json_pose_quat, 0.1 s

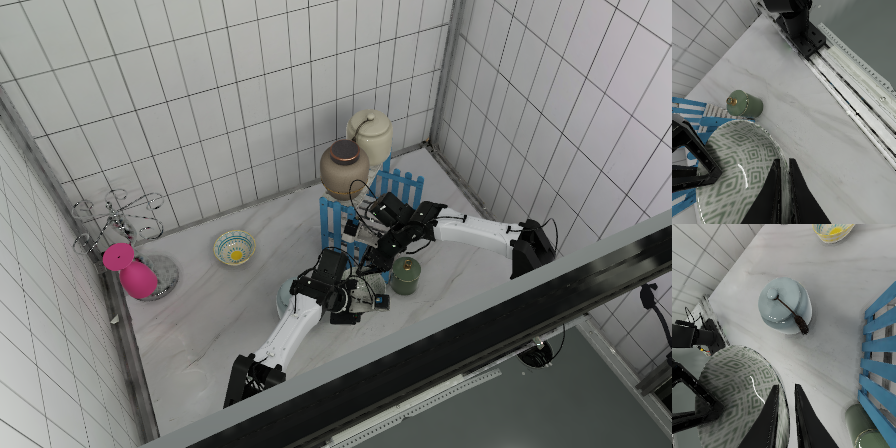R 262 -36 197, 12 63 -76, 71 -60 -38, 17. L 163 8 197, -2 -64 -77, -81 47 -36, 7. Camera -384 341 1333, 56 -26 -79, -43 -90 0
{"right": {"position": [0.262, -0.036, 0.197], "rotation": [0.290, -0.874, -0.343, -0.183], "gripper": 0.017}, "left": {"position": [0.163, 0.008, 0.197], "rotation": [0.162, 0.422, -0.841, 0.298], "gripper": 0.007}}

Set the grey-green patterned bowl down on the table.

{"right": {"position": [0.263, -0.036, 0.192], "rotation": [0.284, -0.879, -0.340, -0.179], "gripper": 0.007}, "left": {"gripper": 0.000}}
